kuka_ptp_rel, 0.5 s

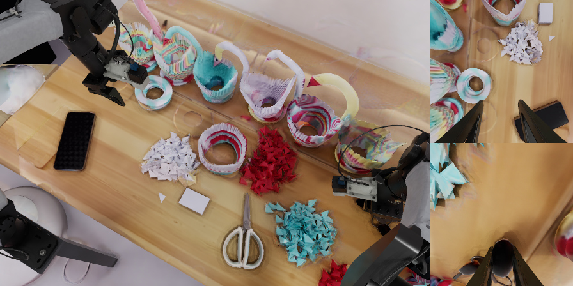R joints -8 138 113 -67 -2 -115, 452 -373 17, -3 3 -100, 96 28 -2, 29. L joints 1 116 96 -70 25 86, 390 247 120, 2 -42 -91, -100 -8 1, 57. Camera 112 -144 778, 36 20 -91, 48 -88 0

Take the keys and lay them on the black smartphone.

R: PTP_REL {A1 0.96, A2 -10.90, A3 -7.23, A4 -3.86, A5 -0.04, A6 1.38}
R: GRIP(14.5)
L: PTP_REL {A1 -0.38, A2 -10.75, A3 -15.19, A4 10.10, A5 2.90, A6 -8.58}
L: GRIP(50.0)
